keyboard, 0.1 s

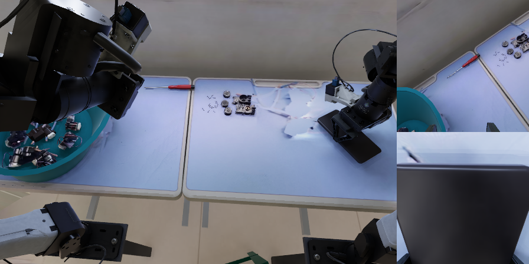R 378 589 310, -2 99 -11, 89 7 46, 77. L -133 323 289, 20 66 73, 81 30 -50, 45. Camera 618, -3 88 48, 100 4 0

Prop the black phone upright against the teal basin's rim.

R> a7 r10 e2 x41 L> d10 f3 s3 i2 e2 j1 x1
